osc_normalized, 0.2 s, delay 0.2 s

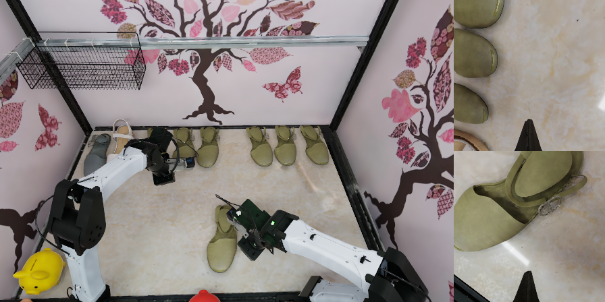R 170 -133 76, 22 18 -96, 70 -72 3, 0. L 417 143 94, 30 -12 -95, -94 -23 -26, 0. Camera -124 -50 884, 64 -2 -77, -3 -100 1

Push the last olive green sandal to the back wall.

[-0.103, 0.107, -0.005, -0.007, 0.002, 0.165, 1.00, -0.001, -0.005, -0.001, 0.000, 0.000, 0.000, 1.00]
